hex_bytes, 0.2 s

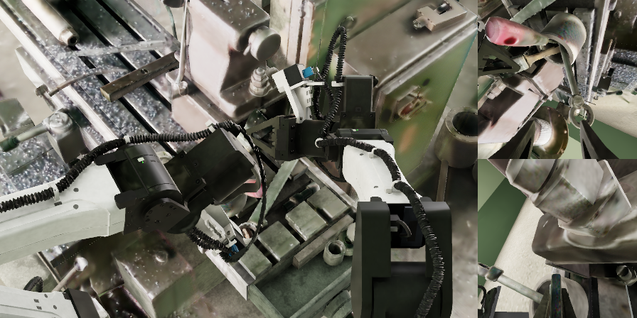R 23 769 603, -87 34 36, 49 62 60, 10. L -68 702 475, 1 70 71, -79 44 -42, 46. Camera 891, 0 81 58, 100 0 0

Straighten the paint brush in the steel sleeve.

7ED7EB80A81D8047FC7AE80080080080080080081E
